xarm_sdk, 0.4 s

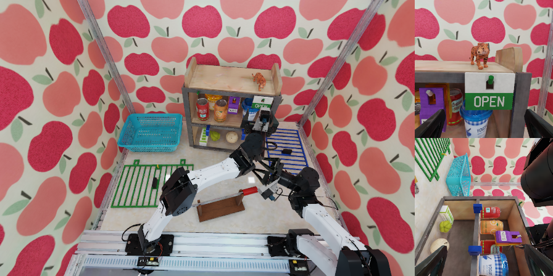R 264 -147 235, 49 87 0, -1 0 100, 93. L 417 -143 393, 95 -17 26, -17 -98 1, 90. Camera -94 55 867, 62 1 -78, 2 -100 0
right.set_servo_cartesian([264.0, -146.8, 234.6, 89.9, 0.5, 150.5])
right.set_gripper_position(846)
left.set_servo_cartesian([416.6, -143.3, 392.8, 1.4, -75.1, 168.7])
left.set_gripper_position(819)

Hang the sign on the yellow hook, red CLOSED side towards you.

right.set_servo_cartesian([264.0, -146.8, 234.6, 89.9, 0.5, 150.6])
right.set_gripper_position(850)
left.set_servo_cartesian([418.1, -149.4, 383.1, -1.5, -75.9, 171.7])
left.set_gripper_position(824)
